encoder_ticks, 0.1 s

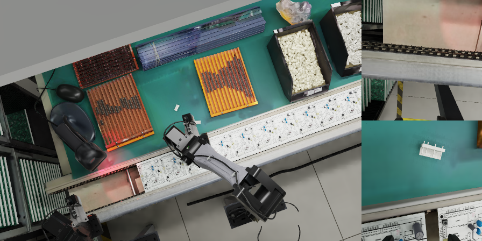R joints 32 98 58 -45 20 35, 284 -114 45, 23 -24 -94, -9 -97 22, 49. L joints 36 58 42 -65 5 30, 142 320 104, 17 2 -99, 9 -100 0, 30. Camera 149 -5 1337, 18 -6 -98, -33 -94 0
2409,3168,2712,1537,2270,2443,49,2452,2703,2525,1307,2109,2392,30

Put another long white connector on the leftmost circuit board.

2413,3088,2604,1762,2368,2491,50,2452,2703,2525,1307,2109,2392,30
